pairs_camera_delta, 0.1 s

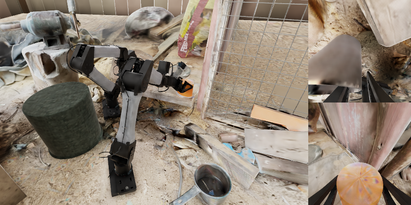R 186 -108 1039, 86 5 52, 42 50 -75, 88. L -171 -101 1164, 7 75 66, 62 49 -62, 36. Camera 695, 0 -80 -59

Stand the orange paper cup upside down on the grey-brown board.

R: position x=+0 y=-32 z=+33 rotation rx=+2.6 ry=-2.9 rz=-5.1 grip=-2 | L: position x=+0 y=+0 z=+0 rotation rx=+0.0 ry=+0.0 rz=+0.0 grip=-1
